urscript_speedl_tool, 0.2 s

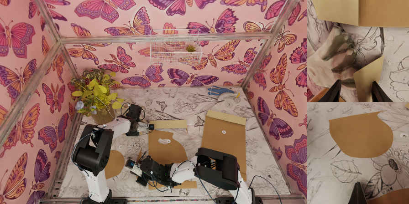R -122 887 262, -78 59 23, 28 0 96, 0. L -128 863 507, -2 90 43, -2 43 -90, 49. Camera 904, -2 78 63, 100 2 0

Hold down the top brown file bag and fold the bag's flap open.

speedl(in_tool([0.000, 0.000, 0.000, 0.00, 0.00, 0.00]), a=5) # right
rq_move(255) # right
speedl(in_tool([0.000, -0.014, 0.012, 0.00, 0.00, 0.00]), a=5) # left
rq_move(121) # left
